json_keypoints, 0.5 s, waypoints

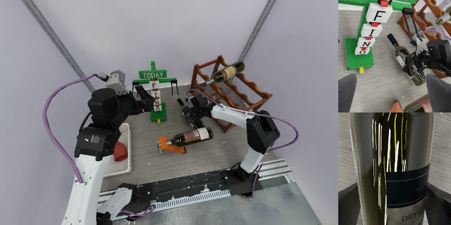R 384 -119 56, 47 18 -86, 34 -94 -1, 74. L 317 163 409, 86 -43 -29, -31 -87 38, 88. Camera -27 107 824, 53 -8 -84, -17 -99 -1
{"right": {"points": [328.1, -140.6, 159.6, 368.6, -74.9, 56.4, 400.3, -163.2, 55.3]}, "left": {"points": [214.8, 214.7, 443.9, 300.9, 116.2, 429.8, 334.0, 210.5, 388.3]}}

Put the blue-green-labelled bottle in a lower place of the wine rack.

{"right": {"points": [329.1, -137.5, 139.0, 367.4, -80.9, 32.8, 394.4, -154.4, 32.3]}, "left": {"points": [214.8, 214.7, 444.0, 300.9, 116.2, 430.0, 334.0, 210.5, 388.5]}}
